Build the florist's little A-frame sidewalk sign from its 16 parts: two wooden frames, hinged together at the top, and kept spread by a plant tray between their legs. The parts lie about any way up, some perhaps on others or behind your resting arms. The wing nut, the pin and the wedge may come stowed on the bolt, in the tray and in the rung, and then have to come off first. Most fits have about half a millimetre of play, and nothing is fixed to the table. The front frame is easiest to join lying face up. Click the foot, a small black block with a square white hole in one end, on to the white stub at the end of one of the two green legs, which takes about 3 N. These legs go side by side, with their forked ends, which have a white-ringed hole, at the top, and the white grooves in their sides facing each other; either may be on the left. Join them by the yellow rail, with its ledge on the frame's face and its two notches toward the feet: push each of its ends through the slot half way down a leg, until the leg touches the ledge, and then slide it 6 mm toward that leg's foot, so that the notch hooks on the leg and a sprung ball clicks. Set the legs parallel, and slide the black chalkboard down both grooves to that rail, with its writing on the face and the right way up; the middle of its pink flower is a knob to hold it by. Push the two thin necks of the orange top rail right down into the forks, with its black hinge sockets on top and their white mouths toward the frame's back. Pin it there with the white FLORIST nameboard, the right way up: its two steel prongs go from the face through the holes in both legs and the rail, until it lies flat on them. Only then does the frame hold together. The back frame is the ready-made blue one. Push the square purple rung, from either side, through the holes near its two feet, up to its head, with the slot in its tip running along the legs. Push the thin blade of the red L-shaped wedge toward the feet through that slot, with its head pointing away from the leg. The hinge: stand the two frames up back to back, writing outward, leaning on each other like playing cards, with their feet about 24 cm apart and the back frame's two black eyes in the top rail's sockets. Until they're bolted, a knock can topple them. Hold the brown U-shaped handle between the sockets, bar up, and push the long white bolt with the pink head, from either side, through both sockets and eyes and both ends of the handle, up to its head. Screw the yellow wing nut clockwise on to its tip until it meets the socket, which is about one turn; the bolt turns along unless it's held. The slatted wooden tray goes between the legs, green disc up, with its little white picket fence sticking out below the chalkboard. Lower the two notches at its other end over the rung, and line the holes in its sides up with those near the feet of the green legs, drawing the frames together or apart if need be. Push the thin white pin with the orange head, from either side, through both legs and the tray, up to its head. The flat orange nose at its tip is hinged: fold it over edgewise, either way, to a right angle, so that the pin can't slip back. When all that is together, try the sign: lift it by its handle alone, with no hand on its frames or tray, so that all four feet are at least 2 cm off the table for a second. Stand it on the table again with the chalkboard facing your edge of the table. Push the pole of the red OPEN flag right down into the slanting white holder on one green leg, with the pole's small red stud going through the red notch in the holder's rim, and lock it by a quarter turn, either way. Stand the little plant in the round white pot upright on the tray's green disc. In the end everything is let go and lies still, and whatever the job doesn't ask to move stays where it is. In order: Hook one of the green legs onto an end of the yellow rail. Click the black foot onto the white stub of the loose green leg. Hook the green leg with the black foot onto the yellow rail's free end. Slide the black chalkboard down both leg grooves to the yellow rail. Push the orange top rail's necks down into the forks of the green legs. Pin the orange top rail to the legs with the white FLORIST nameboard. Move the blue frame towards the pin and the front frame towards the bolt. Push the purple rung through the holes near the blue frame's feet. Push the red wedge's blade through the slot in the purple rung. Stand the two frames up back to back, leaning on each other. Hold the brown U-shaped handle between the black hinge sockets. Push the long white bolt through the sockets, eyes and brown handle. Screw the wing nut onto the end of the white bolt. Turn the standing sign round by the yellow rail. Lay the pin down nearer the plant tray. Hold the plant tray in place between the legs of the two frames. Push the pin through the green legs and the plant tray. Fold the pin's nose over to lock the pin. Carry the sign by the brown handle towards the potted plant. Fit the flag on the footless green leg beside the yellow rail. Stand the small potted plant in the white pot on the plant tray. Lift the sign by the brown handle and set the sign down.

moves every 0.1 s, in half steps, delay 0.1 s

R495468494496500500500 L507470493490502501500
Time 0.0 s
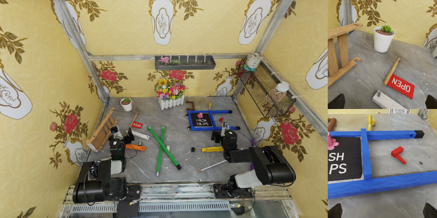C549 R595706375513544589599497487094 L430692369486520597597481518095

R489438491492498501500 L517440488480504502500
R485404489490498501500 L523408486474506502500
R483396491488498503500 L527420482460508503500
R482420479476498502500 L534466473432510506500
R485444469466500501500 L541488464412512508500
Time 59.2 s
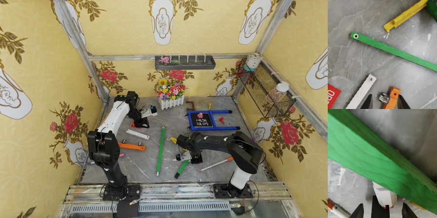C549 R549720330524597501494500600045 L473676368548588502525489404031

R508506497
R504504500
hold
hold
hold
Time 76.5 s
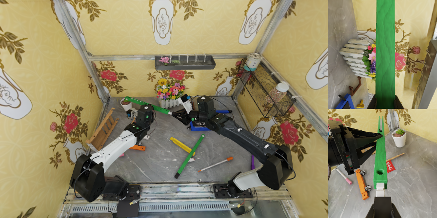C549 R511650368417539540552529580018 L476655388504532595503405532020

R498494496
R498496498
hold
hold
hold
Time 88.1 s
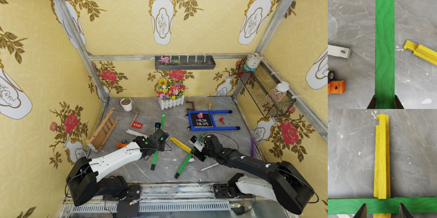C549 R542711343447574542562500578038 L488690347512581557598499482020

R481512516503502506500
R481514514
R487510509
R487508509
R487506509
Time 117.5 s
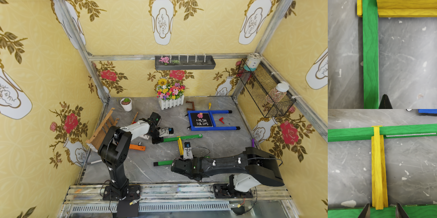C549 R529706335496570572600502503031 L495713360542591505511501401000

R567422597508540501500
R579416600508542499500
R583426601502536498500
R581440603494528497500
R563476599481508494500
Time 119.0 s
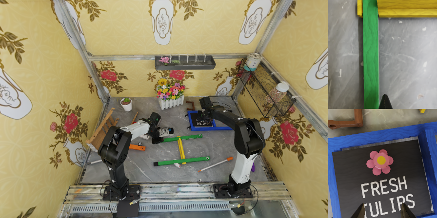C549 R569703403503587549599503489044 L495713360542591505511501401000

R490498541507466515500
R469490517507474511500
R461488513507478511500
R469490513507484511500
R475490512507488509500
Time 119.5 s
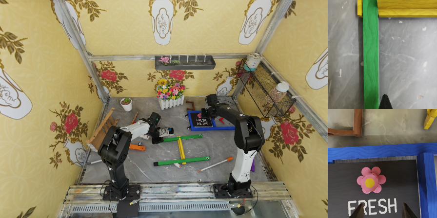C549 R573704408494587548600507500045 L495713360542591505511501401000

R479492512507490507500
R487494509505494506500
R490496505
R496498502
hold
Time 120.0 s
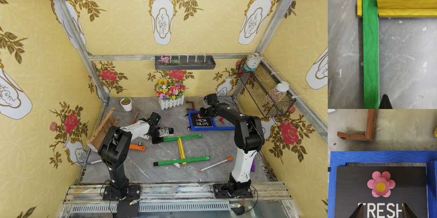C549 R570703410488586550599511505045 L495713360542591505511501401000

hold
hold
R499514508
R497528516
R497526514
R499528514
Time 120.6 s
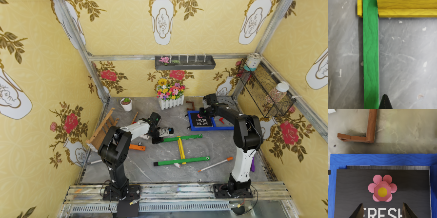C549 R569705411488586550599511506045 L495713360542591505511501401000

R499520516
R498516518
R497516516
R499514510
R501512510
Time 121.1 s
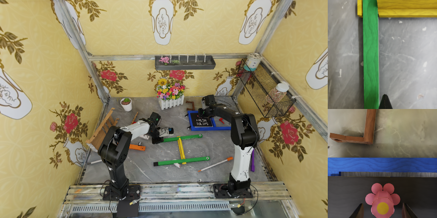C549 R568710414488586550599511506045 L495713360542591505511501401000

R501514510
R501514512
R501514510
R503508506
R502504504
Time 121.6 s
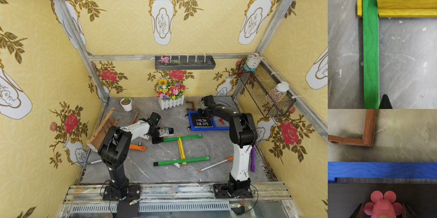C549 R568713416487586550599511506045 L495713360542591505511501401000

hold
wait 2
R504502500
R504502500
R502502500
R502502500498502500460
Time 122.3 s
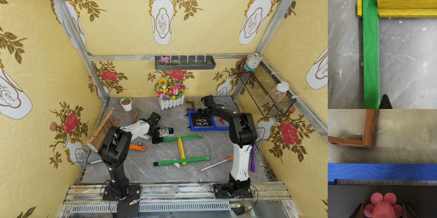C549 R568713416487585550599511506045 L495713360542591505511501401000

R502502500498502500460
R502500498498502500476
R502500496498502500479
R502500496498500500479
R502500496498502500479
R502478496
R502456496
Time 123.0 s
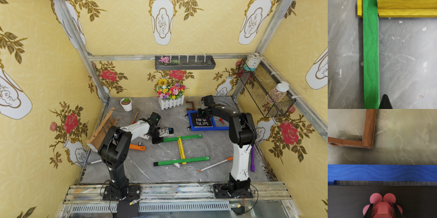C549 R568713416488586550599511506022 L495713360542591505511501401000

R502440498
R502428498
R502442496
R501454494
R501460494
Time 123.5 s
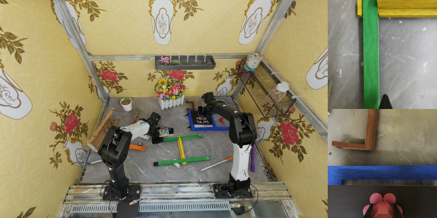C549 R568708417488587548599511504022 L495713360542591505511501401000

R502458498508498499490
R500458502508498499490
R500456504510498501490
R500460504510498501490
R500470504508498499490
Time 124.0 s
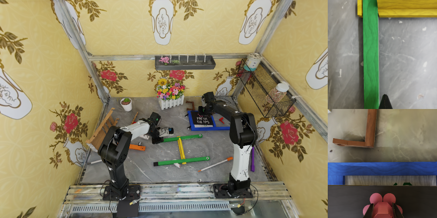C549 R568707415488588547599511504022 L495713360542591505511501401000

R500488502
R500504502
R500510500
R500510500
R500508500
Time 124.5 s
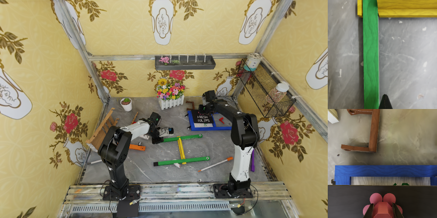C549 R568702416488586550599511505022 L495713360542591505511501401000

R500508500
R500508500
R500508500
R500508500
R500508500
R500510498
R500508498
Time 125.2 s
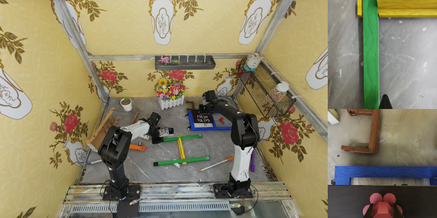C549 R568702416488585551599511506022 L495713360542591505511501401000

R500502458492524501490
R499496416484546501490
R504484379482564502490
R511456369488574501490
R532444363498588498490
R549450351499596494490
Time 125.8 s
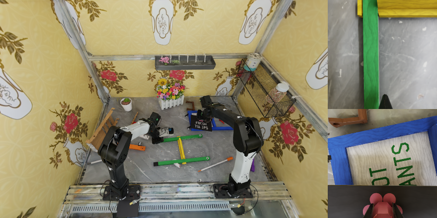C549 R566702399501590545598509481022 L495713360542591505511501401000

R566478360499598492490
R577498373499596490490
R599530389497602490490
R615552396495608490490
R618562401495606490490
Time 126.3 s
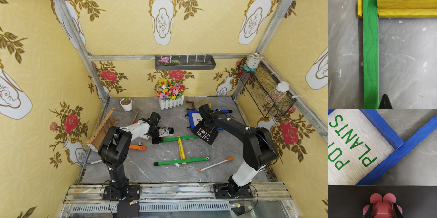C549 R574701376526589537575505434022 L495713360542591505511501401000

R614560406495602488490
R610554408497598486490
R602554405497596484490
R576540423495570484490
R549520446495544486490
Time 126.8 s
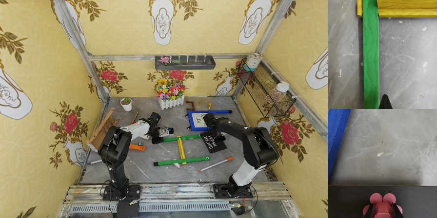C549 R591713361544589515526503404022 L495713360542591505511501401000

R529502467495522488490
R524498474493514489490
R522498474491510489490
R522498474489508489490
R518498476489504491490
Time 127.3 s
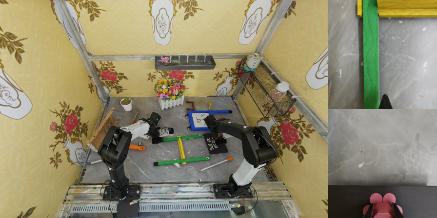C549 R594714359547588511514505401022 L495713360542591505511501401000

R514500481491502493490
R507498487494500497490
R503500492
R502502496
hold
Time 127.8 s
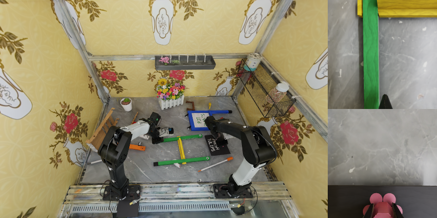C549 R596714356550586506512500401022 L495713360542591505511501401000

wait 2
R500510500
R500518502
R500518502
R499518506
R497516510
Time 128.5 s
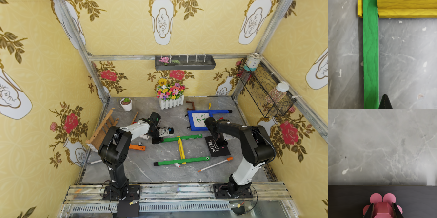C549 R597716355551586504512498401022 L495713360542591505511501401000

R497514510
R497516510
R497518510
R497520510
R497514510
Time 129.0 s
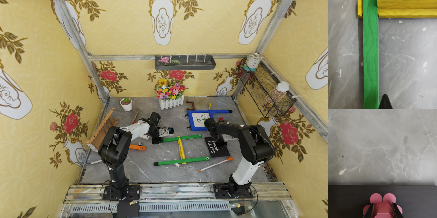C549 R597719355551586504512498401022 L495713360542591505511501401000

R497508510
R497504508
R497504508
R497504506
R497504506
